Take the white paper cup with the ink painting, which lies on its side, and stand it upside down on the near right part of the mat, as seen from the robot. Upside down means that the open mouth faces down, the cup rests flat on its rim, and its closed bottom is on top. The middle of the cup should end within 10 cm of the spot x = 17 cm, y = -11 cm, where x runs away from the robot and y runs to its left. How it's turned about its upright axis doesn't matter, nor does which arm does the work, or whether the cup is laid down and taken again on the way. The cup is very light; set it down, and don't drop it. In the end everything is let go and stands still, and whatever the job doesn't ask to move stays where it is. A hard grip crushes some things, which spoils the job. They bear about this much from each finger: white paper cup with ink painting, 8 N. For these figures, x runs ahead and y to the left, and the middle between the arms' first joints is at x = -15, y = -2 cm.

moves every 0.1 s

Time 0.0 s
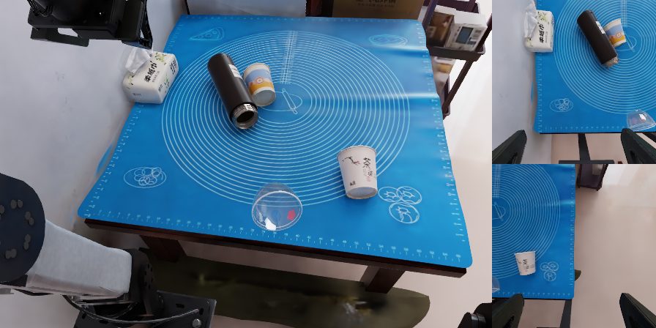C553 R584564332508586550599500484092 L451568357508589545598500482092

R493506499502500500486
R486512498503499500486
R473523493505499500493
R465528490508499499500
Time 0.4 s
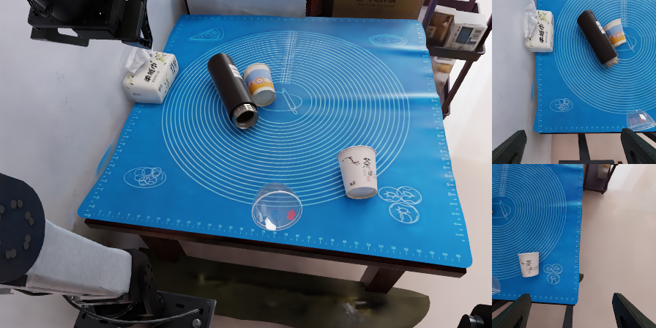C553 R578569333505584554599501489078 L451568357508589545598500482092

R458536487510500499500
R456542487510502499500
R458548488510504500500
R462550490510506500500
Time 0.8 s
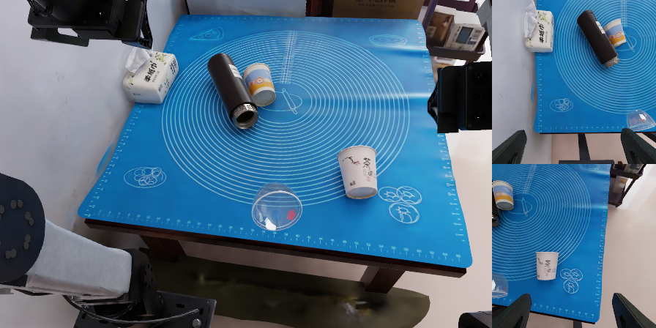C553 R561581330501576565600501498078 L451568357508589545598500482092

R467552493511507499500
R471553496512508499500
R477555501513508498500
R481557504514508498500
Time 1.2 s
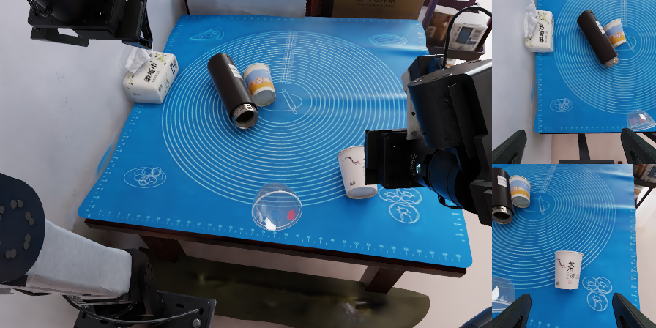C553 R544601330497564576600502502078 L451568357508589545598500482092

R491551506512508497500
R500546507508507497500
R506534507505507497500
R507527504501505496500
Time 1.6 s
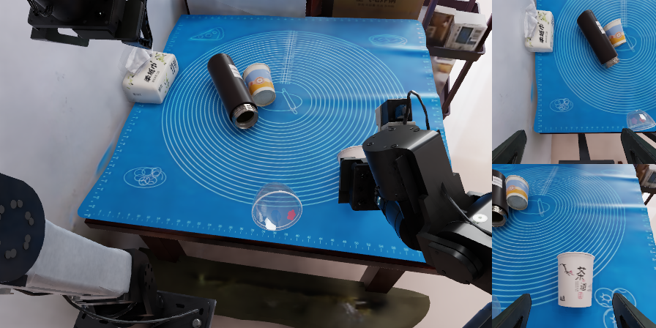C553 R540614334501557582600501498078 L451568357508589545598500482092

R507516501500503497500
R506507499500502498500
R506504498
R504504498
R504503498
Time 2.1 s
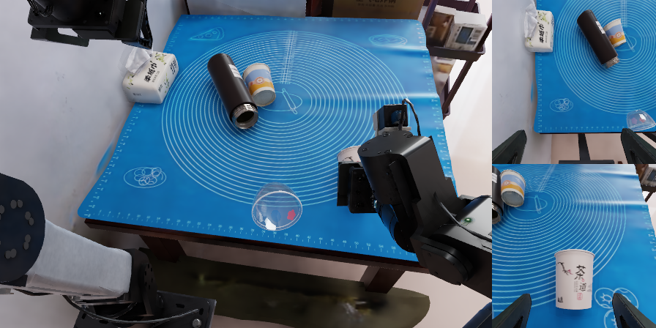C553 R540617334502557582600500498078 L451568357508589545598500482092

R505503498
R504503499
R503501499
hold
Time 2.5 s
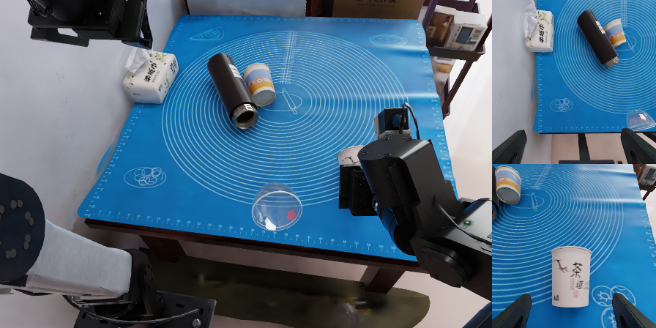C553 R541618334503557582600499497078 L451568357508589545598500482092

hold
hold
hold
hold
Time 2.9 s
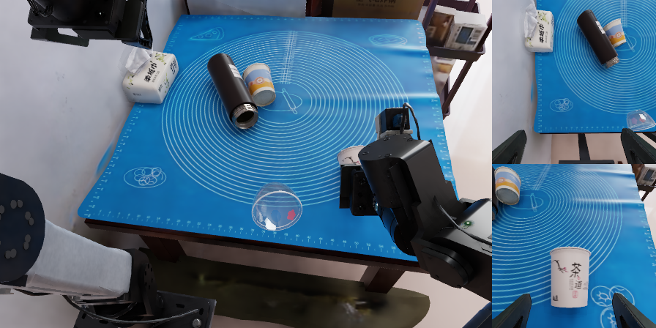C553 R542617334504557582600499496078 L451568357508589545598500482092

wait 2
R499509506500501500500
R499518512
R501531515498502499500
R503540515496502498500
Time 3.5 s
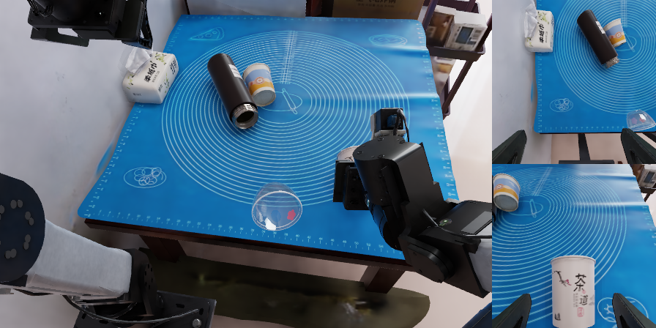C553 R541622339504553585600502494078 L451568357508589545598500482092

R502537513496500498495
R501533510495499498495
R500525506496498498495
R499520505496498499495
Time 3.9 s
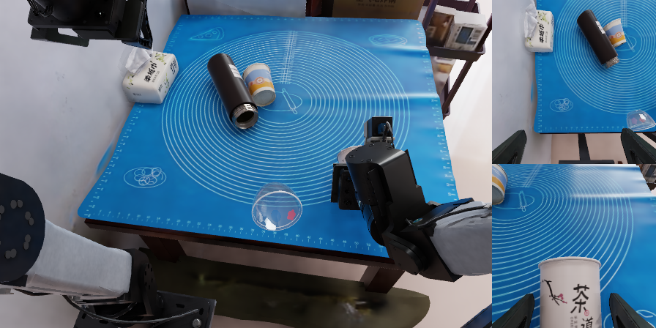C553 R541630343506554584600500492071 L451568357508589545598500482092

R499514502496498499495
R499511501497498500495
R498507501498498500495
R499507500497498500495
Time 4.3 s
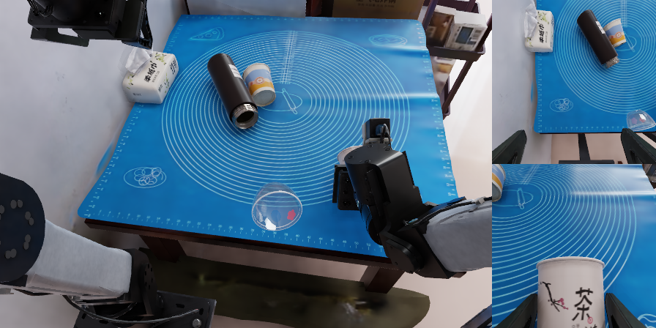C553 R541631344506554584600500493064 L451568357508589545598500482092

R499507499497498500495
R499506499497498500495
R499506499498499500495
R499505499498499500495
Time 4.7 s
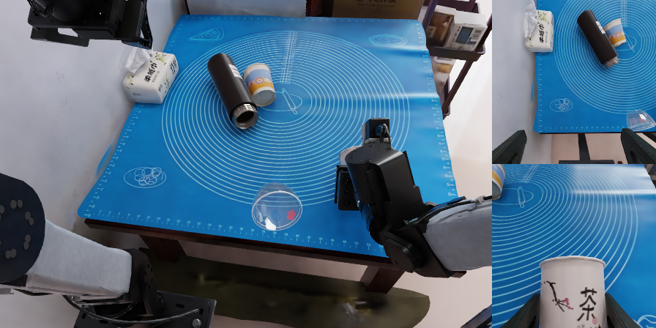C553 R541632344506554584600500493058 L451568357508589545598500482092

R499505499
R500504499
R500493499
R500482499
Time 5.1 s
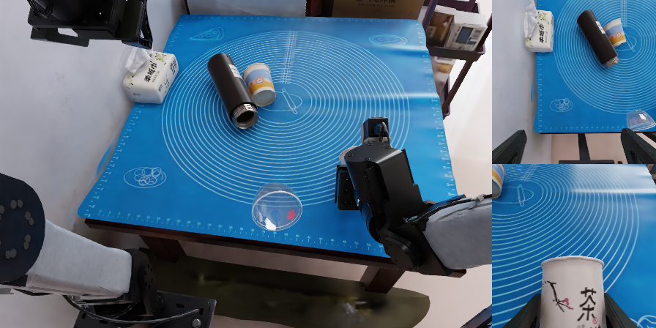C553 R541632343506557582600499494056 L451568357508589545598500482092

R500470500
R498461504503500502500
R495458510507501504500
R493458514510501505500
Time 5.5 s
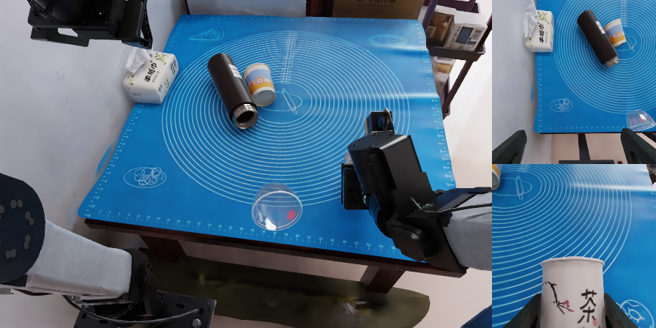C553 R542627341506561579600496495056 L451568357508589545598500482092

R495469512508501504500
R496476510507501503500
R496478510507501503500
R496478509507501503500
R496478509507501503500
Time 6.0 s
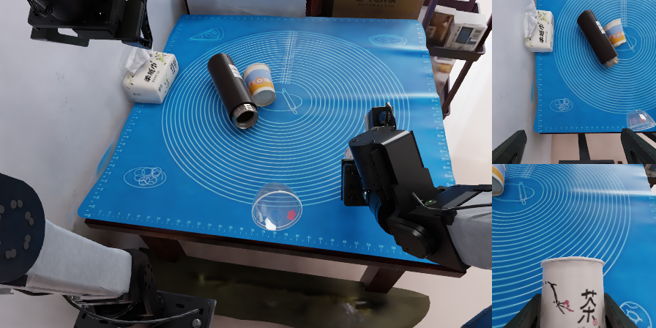C553 R542626341506560579600497495056 L451568357508589545598500482092

R496478509507501503500
R497482508506501502500
R499490505503501501500
R500495502
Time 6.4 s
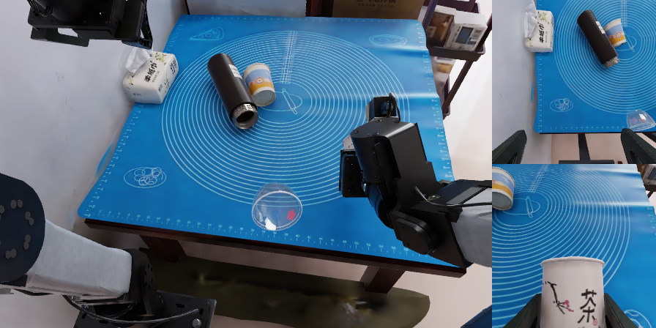C553 R541621343504557582600500495056 L451568357508589545598500482092

R500497501
R501498500
hold
hold
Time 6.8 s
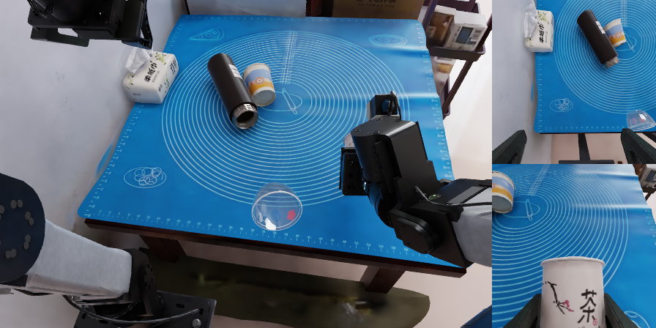C553 R541620343505556583600500494056 L451568357508589545598500482092

hold
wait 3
R500498500495503504500
R500496500489505507500
R497490503484509513500
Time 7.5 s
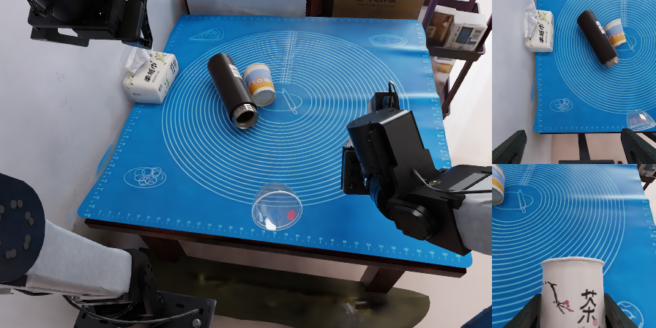C553 R542621342508563578600498492056 L451568357508589545598500482092

R496487505481512518500
R493490507478514522500
R492497507475514523500
R491502507474514524500
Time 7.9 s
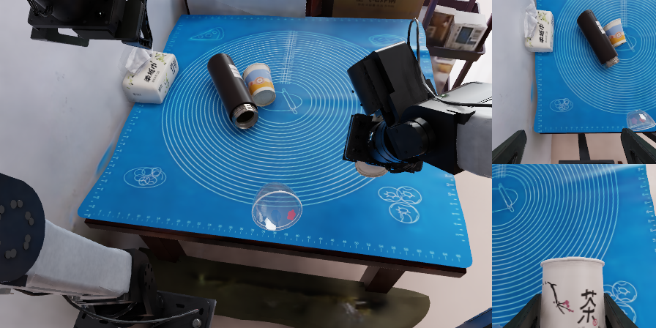C553 R544615344508583555596509473056 L451568357508589545598500482092

R489504508474514524500
R488507508473514524500
R488510507473514524500
R488513506472514524500
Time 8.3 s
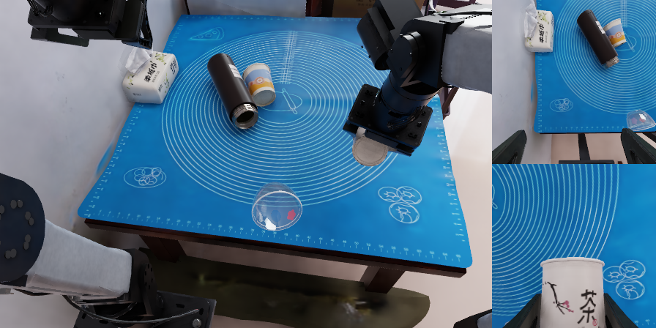C553 R544615346498596528587515453056 L451568357508589545598500482092

R488515505472514524500
R488517505472514524500
R488519504472515524500
R487520503472515524500
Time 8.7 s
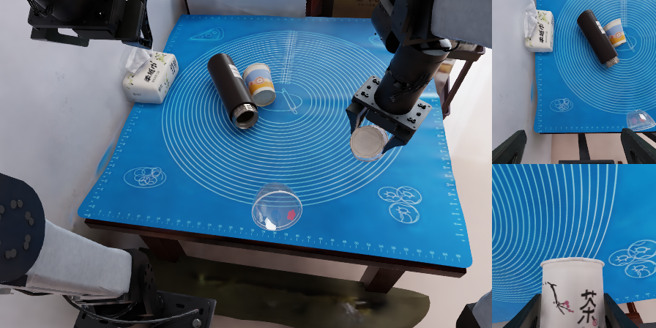C553 R543619348482598500575514435056 L451568357508589545598500482092

R487520502472515523500
R488520501474514522500
R488519502477513521500
R489516501481512518500
